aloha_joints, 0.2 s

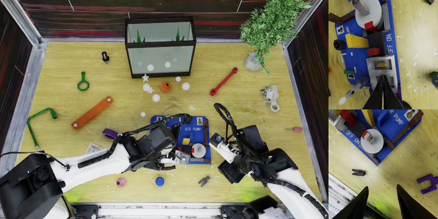R joints 19 56 34 -54 -7 -25, 162 -225 77, 19 19 -96, 71 -71 -1, 60. L joints -57 97 54 -22 0 46, 206 -9 45, 23 -34 -91, -94 16 -30, 0. Camera 4 -5 857, 42 -1 -91, 0 -100 1
[-1.004, 1.694, 0.950, -0.392, -0.008, 0.797, 0.00, 0.331, 0.970, 0.598, -0.942, -0.131, -0.441, 0.67]

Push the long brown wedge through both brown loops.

[-1.006, 1.739, 0.921, -0.397, -0.008, 0.794, 0.00, 0.316, 1.152, 0.748, -0.939, -0.151, -0.683, 0.46]
